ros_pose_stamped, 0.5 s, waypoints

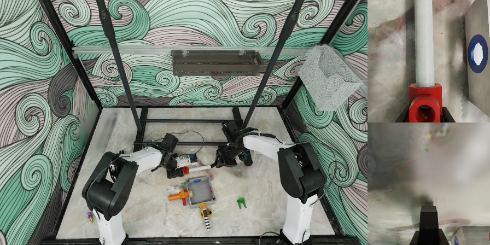R 343 -101 37, -6 39 -92, -98 -18 -1, 14. L 312 73 28, 6 -47 -88, -99 -16 2, 30. Camera -52 74 844, 63 -1 -78, -1 -100 1
right_pose: {position: {x: 0.3430, y: -0.1012, z: 0.0373}, orientation: {x: -0.754, y: 0.626, z: 0.151, w: 0.132}}
right_gripper: {position: 0.0139}
left_pose: {position: {x: 0.3122, y: 0.0730, z: 0.0277}, orientation: {x: 0.740, y: -0.626, z: 0.180, w: 0.166}}
left_gripper: {position: 0.0300}

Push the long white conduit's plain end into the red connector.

right_pose: {position: {x: 0.3409, y: -0.0977, z: 0.0349}, orientation: {x: -0.755, y: 0.626, z: 0.150, w: 0.125}}
right_gripper: {position: 0.0000}
left_pose: {position: {x: 0.3115, y: 0.0728, z: 0.0224}, orientation: {x: 0.739, y: -0.629, z: 0.181, w: 0.160}}
left_gripper: {position: 0.0000}
